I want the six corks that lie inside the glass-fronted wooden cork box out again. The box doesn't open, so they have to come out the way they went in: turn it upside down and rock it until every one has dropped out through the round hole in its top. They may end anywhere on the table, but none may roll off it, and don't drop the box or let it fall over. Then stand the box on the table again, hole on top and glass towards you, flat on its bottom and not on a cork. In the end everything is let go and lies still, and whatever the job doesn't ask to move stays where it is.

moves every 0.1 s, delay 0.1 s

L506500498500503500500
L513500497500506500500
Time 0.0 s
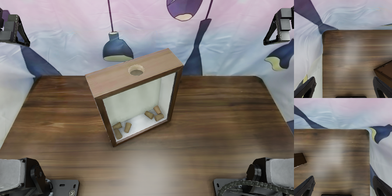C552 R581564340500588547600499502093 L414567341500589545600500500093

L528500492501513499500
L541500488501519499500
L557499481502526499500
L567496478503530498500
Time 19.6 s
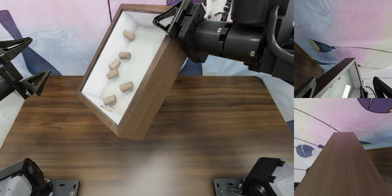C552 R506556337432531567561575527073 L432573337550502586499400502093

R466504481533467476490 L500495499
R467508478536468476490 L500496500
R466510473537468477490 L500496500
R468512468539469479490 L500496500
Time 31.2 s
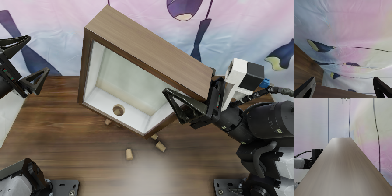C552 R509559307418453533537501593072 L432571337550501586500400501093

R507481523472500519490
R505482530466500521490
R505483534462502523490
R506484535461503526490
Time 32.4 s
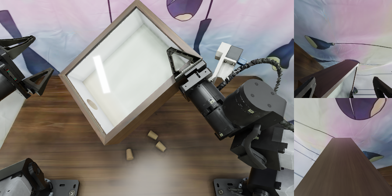C552 R513568331450483585530589535072 L436571336555500584500400500093

R516491514475515540490 L529501494500513500500
R515490511479515538490 L526501494499512500500
R510486507486512532490 L518501496499508500500
R505484505491508528490 L514501497499506500500
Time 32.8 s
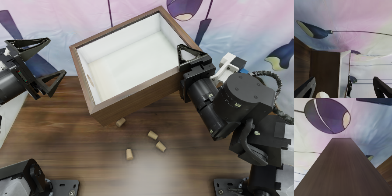C552 R519572335471497596517598509072 L445571334566500575500400501093

R499483502495504524490 L507501499500503500500
R495482501498500522490 L503501500
R492480500500498521490
R491478499501496521490
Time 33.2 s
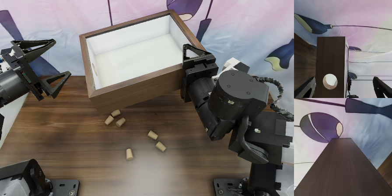C552 R522573336479501598513599502072 L448571333569501573500400501093

R491477499501496521490
R491476499501496521490
R492477499502496520490
R494479499502497518490
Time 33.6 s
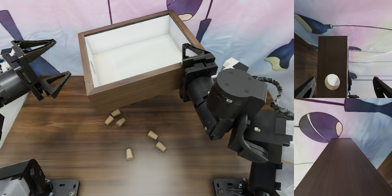C552 R521572336479501598509600501072 L448571333569501572500400501093

R496484499502498516490
R498487499502498513490
R499488500503499510490
R500487500504499508490
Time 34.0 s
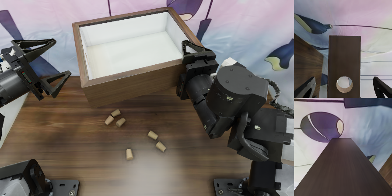C552 R520571336478501597501600500072 L448571333569500572500400500093

R501487500504500507490
R502487500504500507490
R502487500504501507490
R502487500504501507490
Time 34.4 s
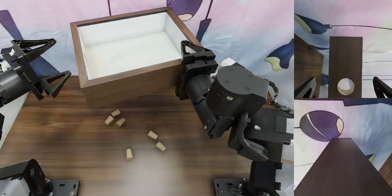C552 R519571336477501597501600499072 L448571333569500572500400500093

R502487500504501507490
R502487500504501507490
R502487500504501507490 L506500503500499500500
R502487500504500507490 L511499506502497501500
R502486500504500507490 L517499507502497501500
R501487500504500507490 L517499507503496501500
R501486499504500507490 L508499507503496501500
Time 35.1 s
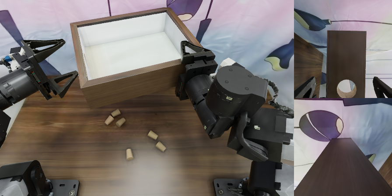C552 R519571336477501597501600499072 L454571333571500570500400500093

R501486499504500507490 L500498506502495501500
R501486499504500507490 L495498506502495500500
R501486500504500507490 L495497504502496500500
R501486500504500507490 L496497502502497500500
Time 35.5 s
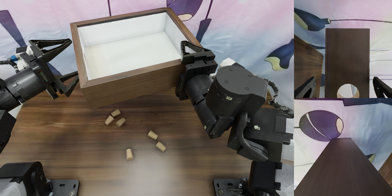C552 R519571336477501597501600499072 L456572334569500572501400499093

R501486500504500507490 L497498501
R501486499504500507490 L498498500
R501486499504500507490
R501486499504500507490
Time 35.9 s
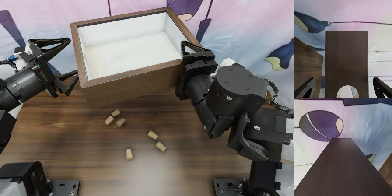C552 R519571336477501597501600499072 L455571335568499573501400498093

R501486500504500507490
R501486500504500508490
R501486499504500508490
R501486499504500508490
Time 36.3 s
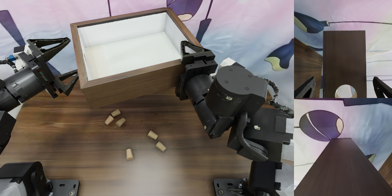C552 R519571336477501597501600499072 L455571334568499573501400497093

R501486499504500508490
R501486500504500508490 L505500502499499500500
R501486500504500508490 L510499503499498500500
R501486500504500508490 L521499501
R501486499504500508490 L529499498
R501486499504500508490 L528500497500497500500
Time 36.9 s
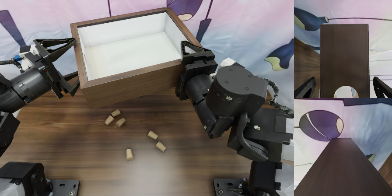C552 R519571336477501597501600499072 L460571334569498572501400497093

R501486499504500508490 L522500498500495500500
R501486500504500508490 L509501503499494500500
R501486500504500508490 L501501504499495500500
R501486500504500508490 L497501505499496501460
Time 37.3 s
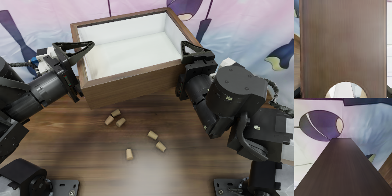C552 R519571336477501597501600499072 L469571331571498571500400497093

R501486499504500508490 L498501504499497501460
R501485499504500508490 L499501503500498501460
R501486499504500508490 L499499503500499500460
R501486500504500508490 L498499503500498500460
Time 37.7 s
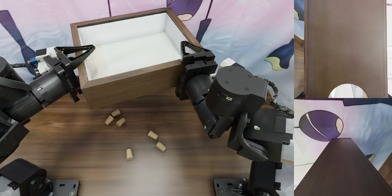C552 R519571336476501597501600499072 L469571332569499572500400498072

R501486500504500508490 L499499503500498500460
R501485500504500508490 L499499502
R501485499504500507490 L498499503
R501485499504500507490 L497499503
R501485500504500508490 L497499503
R501485500504500507490 L498499502
R501484500504500508490 L498499502
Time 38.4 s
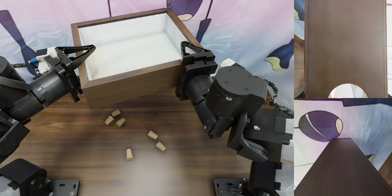C552 R519571336477501597501600499072 L469571332569499572501400498072

R500484499504500508490 L498498501
R501484499504500508490 L499498501
R501485499504500508490 L499498501
R500485499504500508490 L499498501
R500485499504500508490 L499498501
R500485499504500508490 L499498501
R501485499504500508490 L499498501
R500497501502500501490 L500474495509502496490
R499510503499501493490 L501450489517504491490
R501535501494501479522 L500424479527507487490
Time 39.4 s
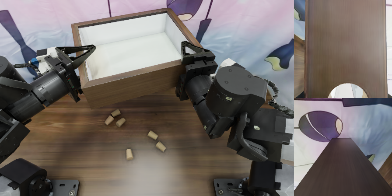C552 R519571336477501597501600499072 L469571332569499572501400498072

R503561500489500465522 L498398468537509483490
R507578498486500456520 L496384459543511481490
R510600497481499443500 L494365449551513479490
R508597489483499443500 L494367450550513480490
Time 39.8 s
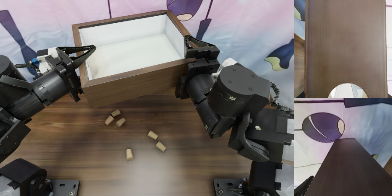C552 R520570336477500597499600500093 L468572333568500573501400499072

R506590481486498445500 L496370450549513481490
R501579464491496449500 L499375449548514482490
R499573451496495449500 L499379449546514483490
R498568444500494448500 L498380451546513483490
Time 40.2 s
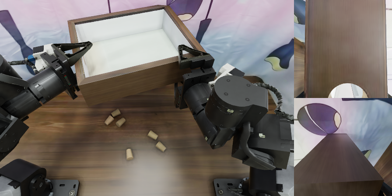C552 R516573328472503596505600498093 L467570333569498572501400496072

R500562446506495447500 L497382452545512483490
R509552463509496443500 L497384453544512484490
R515542478512496440500 L499386454544512485490
R527528499514496435500 L503388455542513489490
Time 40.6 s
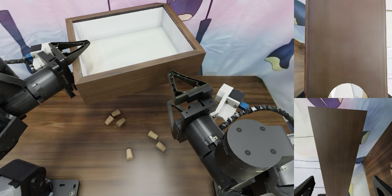C552 R511572310458503591510599501093 L466569334568497573500400495072

R531517508514494432500 L507390457541514493490
R535516512514492427500 L513390461538517501490
R535522513513490422500 L518395465535518508490
R533535510510488416500 L525399471532520515490
